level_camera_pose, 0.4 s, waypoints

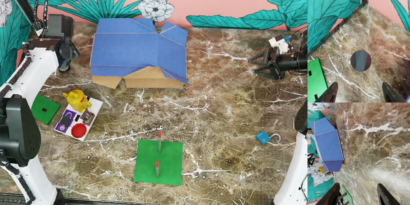R 336 794 501, -75 61 26, 58 79 -20, 56. L -339 736 511, -40 78 48, 78 2 62, 71. Camera 873, -2 91 42, 100 2 0
R584699375425561526558579480056 L415684378460578548578502562071

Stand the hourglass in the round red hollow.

R584699375426562527558579479056 L415683379459576550577500563072
